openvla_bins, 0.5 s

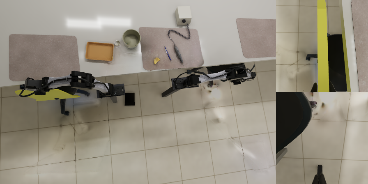R 892 -107 1631, 1 15 99, 13 98 -15, 0. L -717 -18 1211, -68 13 73, -8 -99 11, 11. Camera 1379, 9 -15 -98

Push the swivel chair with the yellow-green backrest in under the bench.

128 128 128 128 128 128 0 131 122 129 128 127 123 0
